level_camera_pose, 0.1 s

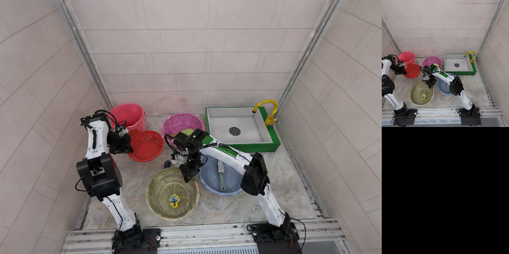R -10 766 331, -21 90 -38, -60 -42 -68, 15. L -291 730 464, 41 91 9, -89 42 -20, 3. Camera 909, 0 76 65, 100 -1 0
R497691333479590462440458432015 L427682366541591509411542480003

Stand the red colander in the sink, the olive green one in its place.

R497701333483592465438463431000 L427682366541591509411542480000
